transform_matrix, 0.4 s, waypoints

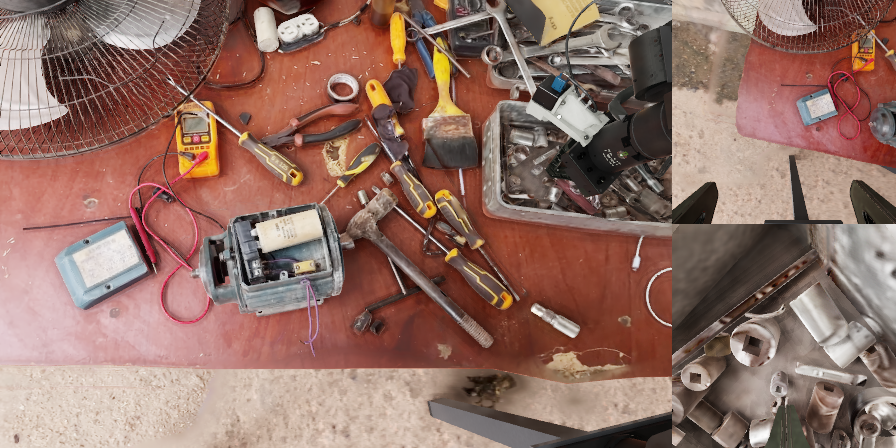R 378 -338 36, 17 12 -98, 54 -84 -1, 2. L 272 358 306, 44 1 -90, 1 -100 0, 92. Camera 191 70 573, 28 -15 -95, -18 -98 10
right matrix: 0.826 0.537 0.170 0.378 0.524 -0.844 0.119 -0.338 0.207 -0.009 -0.978 0.036; gripper: 0.002
left matrix: 0.896 0.008 0.444 0.272 0.005 -1.000 0.006 0.358 0.444 -0.003 -0.896 0.306; gripper: 0.092

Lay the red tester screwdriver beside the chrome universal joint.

right matrix: 0.823 0.536 0.189 0.376 0.524 -0.844 0.113 -0.339 0.220 0.006 -0.975 0.096; gripper: 0.000
left matrix: 0.896 0.007 0.445 0.272 0.005 -1.000 0.006 0.358 0.445 -0.003 -0.896 0.306
